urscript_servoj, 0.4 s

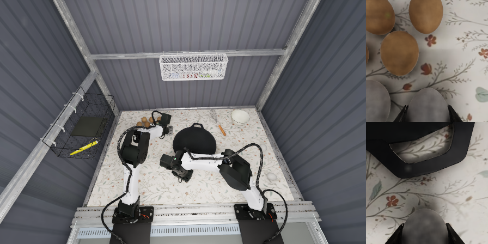R joints 66 123 92 -60 9 97, 187 46 31, 13 -10 -99, -51 -86 2, 43. L joints -18 127 85 -15 -10 -14, 515 164 24, 57 0 -82, -2 -100 -1, 41. Camera -132 45 890, 64 0 -77, -2 -100 -2
servoj([1.1523, 2.1546, 1.5989, -1.0551, 0.1597, 1.6845]) # right
rq_move(138) # right
servoj([-0.3197, 2.2175, 1.4887, -0.2596, -0.1775, -0.2408]) # left
rq_move(142) # left

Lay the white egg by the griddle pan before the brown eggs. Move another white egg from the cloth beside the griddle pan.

servoj([1.1619, 2.1534, 1.5828, -1.0416, 0.1692, 1.6859]) # right
rq_move(147) # right
servoj([-0.3186, 2.2304, 1.5022, -0.2348, -0.1882, -0.2436]) # left
rq_move(153) # left
